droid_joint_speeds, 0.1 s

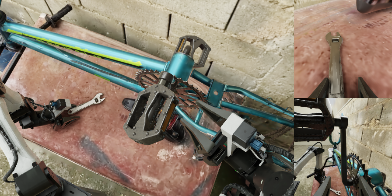R joints 9 69 42 47 -67 15, 276 -34 551, 23 96 13, 97 -24 6, 44. L joints 59 160 65 -16 61 113, 258 370 13, 66 -60 -45, -67 -74 1, 46. Camera 96 -27 1075, 30 15 -94, 46 -89 0

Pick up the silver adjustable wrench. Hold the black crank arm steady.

[0.00, 0.00, 0.00, 0.00, 0.00, 0.00, 0.55, -0.04, -0.38, -0.19, -0.24, -0.29, -0.44, 0.50]
